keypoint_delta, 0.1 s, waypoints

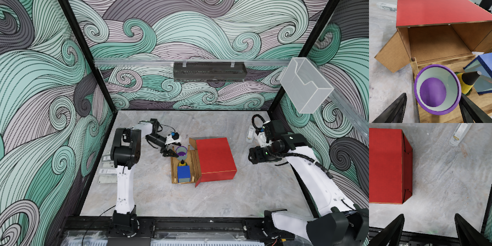R 341 683 378, -5 94 34, 99 0 13, 76. L -40 824 500, 82 54 -17, -15 -8 -99, 76. Camera 884, 0 76 65, 100 0 0

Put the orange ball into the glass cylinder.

R500500500497501501506500501 L444442508504516516471529531
